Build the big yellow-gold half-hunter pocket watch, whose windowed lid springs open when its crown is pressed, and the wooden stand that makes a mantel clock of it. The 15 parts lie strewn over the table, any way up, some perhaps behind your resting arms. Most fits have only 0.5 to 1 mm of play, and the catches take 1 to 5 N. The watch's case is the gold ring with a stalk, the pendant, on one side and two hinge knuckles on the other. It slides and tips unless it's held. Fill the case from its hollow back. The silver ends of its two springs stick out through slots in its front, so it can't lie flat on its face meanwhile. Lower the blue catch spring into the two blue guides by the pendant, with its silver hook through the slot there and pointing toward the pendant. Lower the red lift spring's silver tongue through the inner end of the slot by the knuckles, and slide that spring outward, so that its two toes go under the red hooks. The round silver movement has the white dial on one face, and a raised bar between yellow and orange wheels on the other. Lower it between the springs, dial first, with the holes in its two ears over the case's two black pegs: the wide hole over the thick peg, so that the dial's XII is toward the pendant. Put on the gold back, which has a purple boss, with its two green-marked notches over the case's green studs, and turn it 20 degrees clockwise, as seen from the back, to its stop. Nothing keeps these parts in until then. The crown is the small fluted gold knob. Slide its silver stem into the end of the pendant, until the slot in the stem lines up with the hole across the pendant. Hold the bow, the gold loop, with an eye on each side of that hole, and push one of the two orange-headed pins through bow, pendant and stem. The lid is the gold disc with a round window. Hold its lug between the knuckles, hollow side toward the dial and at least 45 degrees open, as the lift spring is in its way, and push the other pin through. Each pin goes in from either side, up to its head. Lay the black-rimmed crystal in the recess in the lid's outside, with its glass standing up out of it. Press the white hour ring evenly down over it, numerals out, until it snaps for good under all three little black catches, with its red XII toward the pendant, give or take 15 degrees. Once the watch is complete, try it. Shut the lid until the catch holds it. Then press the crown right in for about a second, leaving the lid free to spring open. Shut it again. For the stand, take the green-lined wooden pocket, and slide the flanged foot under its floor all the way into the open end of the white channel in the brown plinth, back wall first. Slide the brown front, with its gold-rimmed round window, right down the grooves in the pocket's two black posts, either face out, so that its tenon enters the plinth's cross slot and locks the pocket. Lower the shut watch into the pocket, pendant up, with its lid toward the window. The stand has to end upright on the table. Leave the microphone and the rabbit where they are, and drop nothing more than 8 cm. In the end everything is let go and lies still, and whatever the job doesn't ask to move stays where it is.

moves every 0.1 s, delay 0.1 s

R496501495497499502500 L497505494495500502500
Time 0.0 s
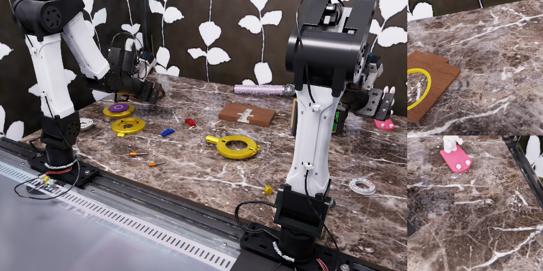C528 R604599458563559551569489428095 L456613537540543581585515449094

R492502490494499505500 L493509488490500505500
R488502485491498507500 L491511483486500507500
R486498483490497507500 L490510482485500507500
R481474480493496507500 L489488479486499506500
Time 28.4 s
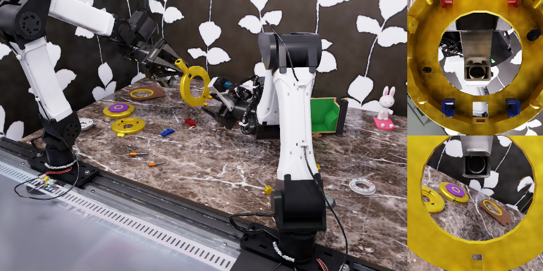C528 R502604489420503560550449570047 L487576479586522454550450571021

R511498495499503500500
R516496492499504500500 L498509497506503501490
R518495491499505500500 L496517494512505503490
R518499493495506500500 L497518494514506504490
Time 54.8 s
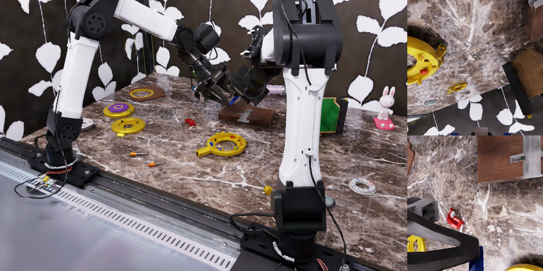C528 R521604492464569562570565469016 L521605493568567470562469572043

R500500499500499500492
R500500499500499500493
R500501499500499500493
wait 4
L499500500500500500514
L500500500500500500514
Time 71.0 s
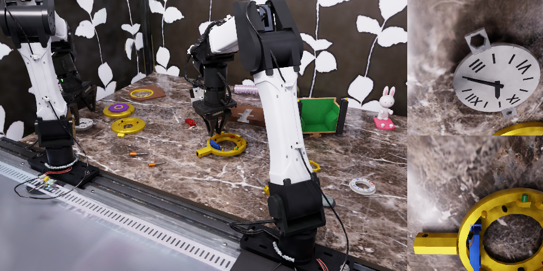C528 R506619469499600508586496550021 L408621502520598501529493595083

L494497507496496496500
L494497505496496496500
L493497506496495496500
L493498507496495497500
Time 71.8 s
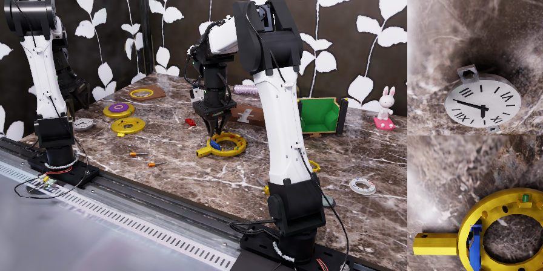C528 R507619469499600508586496550021 L403621506522597497521498598083

L499497502497497497500
L501498500498498497500
L501498501498498497500
L501498501498498497500
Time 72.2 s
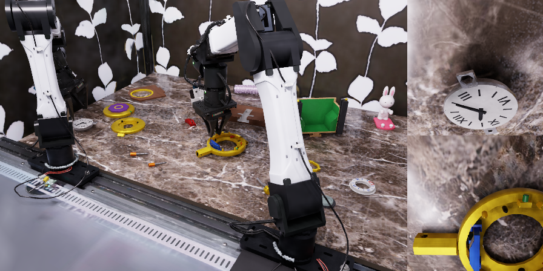C528 R507619469499600508586496550021 L402621507523597496520499598083

L501498501498498497500
L500499500498498498500
hold
hold
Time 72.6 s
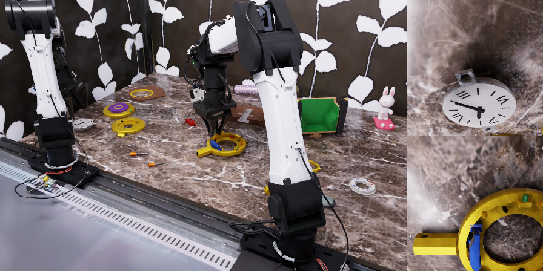C528 R507619469499600508586496550021 L402620507525597495519500598083

hold
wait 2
L500505506503500501500
L500510511505500501500
L501516509504500501500
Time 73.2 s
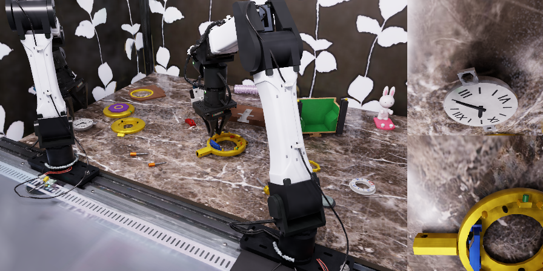C528 R507619469499600508586496550021 L402621507525597496517500598083

L504520503
L505520498500501500500
L505517497
L505514498500502500500
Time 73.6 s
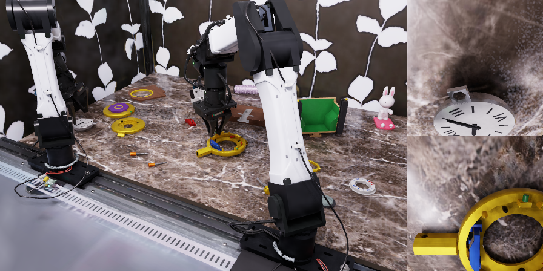C528 R507619469499600508586496550021 L402625508525597497516499599083

L505513497
L505513496499502500500
L505514495
L505513496
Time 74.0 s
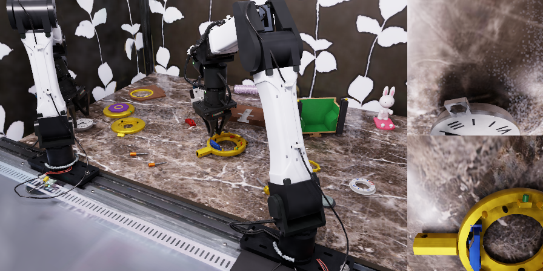C528 R507619469499600508586496550021 L402627508525597496517499599083

L504510496
L504507498
L503505498
L503505497
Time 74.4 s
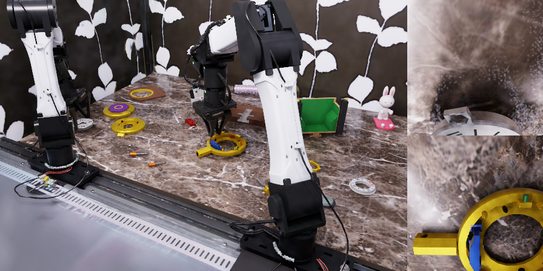C528 R507619469499600508586496550021 L403629508525597496517499599083

L503505497
L503505497
L503504497
L502502498
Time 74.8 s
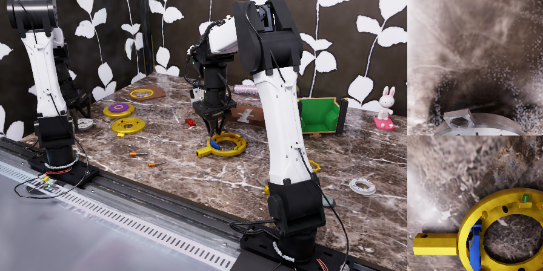C528 R507619469499600508586496550021 L403630507525597496517500598083

L500501500
hold
hold
L500500500499500500470
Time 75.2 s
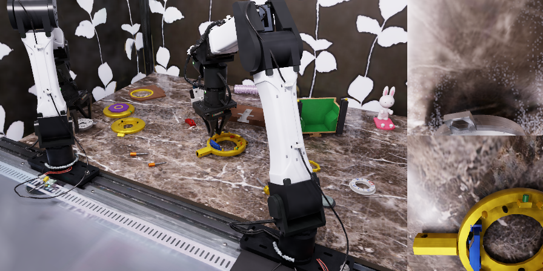C528 R507619469499600508586496550021 L404630507525597496518500598083

L500500499499500500470
L500500500499500500484
L500500500499500500486
L500500500499500500486
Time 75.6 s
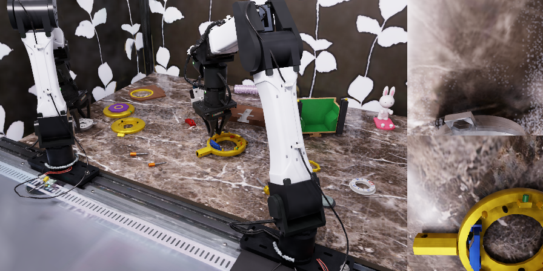C528 R507619469499600508586496550021 L404630507525597496518500598068

L500500500499500500486
hold
hold
hold
hold
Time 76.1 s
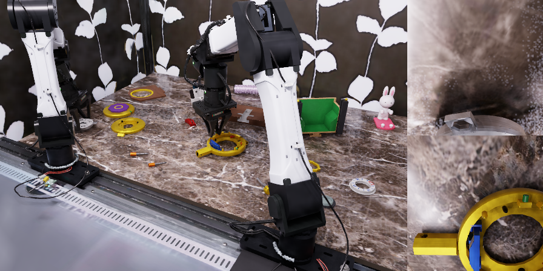C528 R506619469499600508586497550021 L404630507525597495518500598068

R500498495496504504500 L500497500501500500490
R500496489492508508500 L500494500502500500490
R503491489490514512500 L500487500506500501490
R508486490488518514500 L500480500509500502490
R510483492488520515540 L507474502515504501490
R509482492488520516540 L514471504520507499490
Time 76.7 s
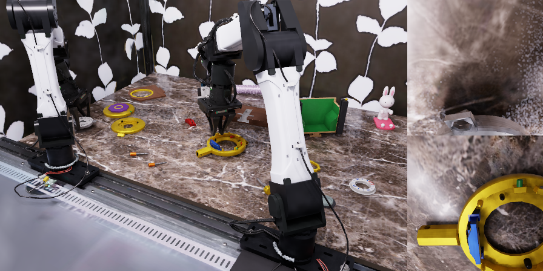C528 R509618468491600502592508539031 L404628507524597499518496598068

R507483490488520517526 L525477499521512496490
R505482489487520517506 L533482496521515494490
R505480490488520518500 L537485494521517494490
R505478491488520518500 L538485496522517494490
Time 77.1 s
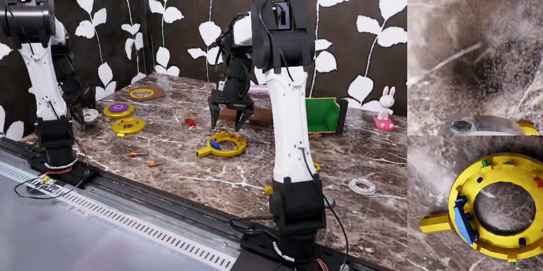C528 R514614467477597496596524518066 L411622504527596512528481594068

R505479491488520518500 L537484498523517494490
R505477491488520518500 L536483500524517493490
R504477492489520519500 L536483501525517493490
R504476492489520519500 L537483502525517493490
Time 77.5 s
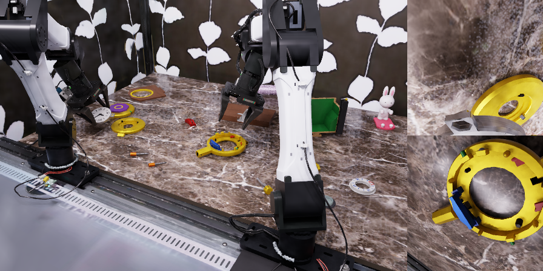C528 R518610466462592493592538495066 L423619500535591522542464584068

R504475492489520519500 L537482503525517493490
R504474492490519519500 L537480504525516493490
R504473493490519520500 L537479505526515492490
R505472493490519520500 L538478505526515492490
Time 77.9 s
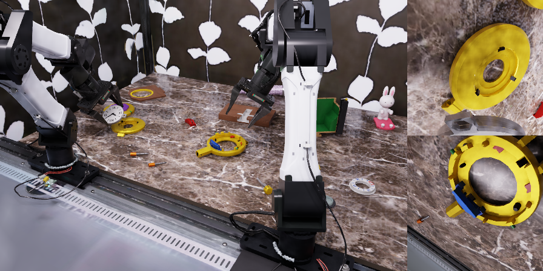C528 R522607466447585494582550473066 L434617496544585530554449566068

R505472492490520520500 L539477506527515491490
R505472492490520520500 L539475507528515491490
R504471491490520521500 L539473508529514491490
R504471490490519521500 L540470509529514490490
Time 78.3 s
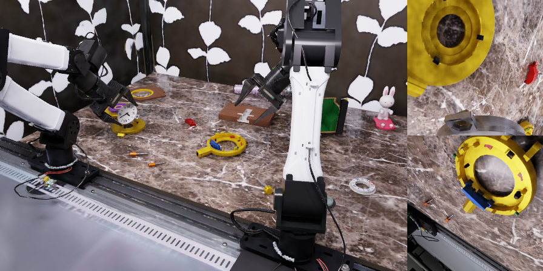C528 R527603466434575500566558453066 L445615492555576534562435545068

R504469490491519522500 L541468509530514489490
R504467491492519522500 L541466509530513488490
R504466491493519522500 L542463507531514487490
R504466492493519522500 L544460506531514485490
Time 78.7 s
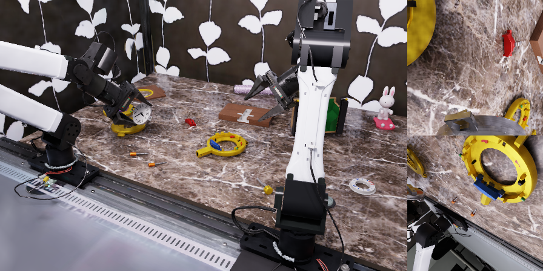C528 R531599465423563508545563437066 L457613488565567535565427520068

R505466492493519523500 L545458505532515484490
R506466493493519523500 L545457504532515484490
R507467493493519523500 L545457503532516484490
R507466494494519523500 L545455501532516483490
